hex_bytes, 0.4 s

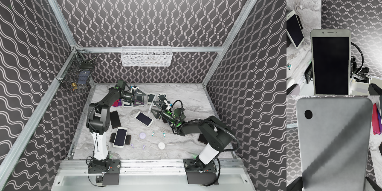R 69 692 455, -81 -7 58, -17 98 -12, 78. L -1 679 504, 98 17 -10, 18 -98 11, 89. Camera 900, 0 78 62, 100 0 0

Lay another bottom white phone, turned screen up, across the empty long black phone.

7FD7EA8038187FA7F795F87A7B98BF7B27B27E8005
